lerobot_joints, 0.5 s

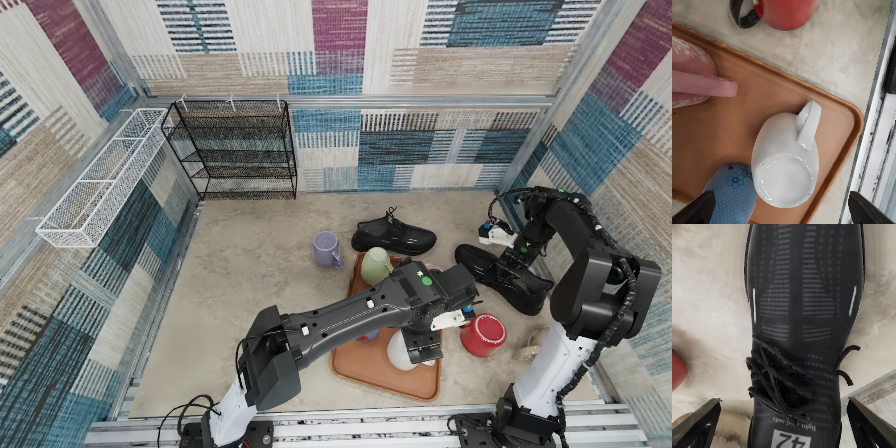R joints -18 115 99 -76 0 -62, 358 -423 97, -5 1 -100, 69 -72 -4, 92. L joints -67 123 118 -76 1 15, 172 -117 142, 4 -17 -98, -99 -13 -2, 92. Camera -46 55 799, 63 -1 -77, -3 -100 -1
{"right_j1.pos": -18.2, "right_j2.pos": 115.1, "right_j3.pos": 99.0, "right_j4.pos": -75.8, "right_j5.pos": 0.4, "right_j6.pos": -61.8, "right_grip.pos": 99, "left_j1.pos": -67.2, "left_j2.pos": 122.6, "left_j3.pos": 118.4, "left_j4.pos": -75.5, "left_j5.pos": 1.1, "left_j6.pos": 15.1, "left_grip.pos": 100}

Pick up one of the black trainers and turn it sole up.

{"right_j1.pos": -18.2, "right_j2.pos": 115.5, "right_j3.pos": 93.8, "right_j4.pos": -67.9, "right_j5.pos": 0.5, "right_j6.pos": -61.9, "right_grip.pos": 100, "left_j1.pos": -66.2, "left_j2.pos": 122.9, "left_j3.pos": 126.3, "left_j4.pos": -80.2, "left_j5.pos": -0.9, "left_j6.pos": 14.9, "left_grip.pos": 100}
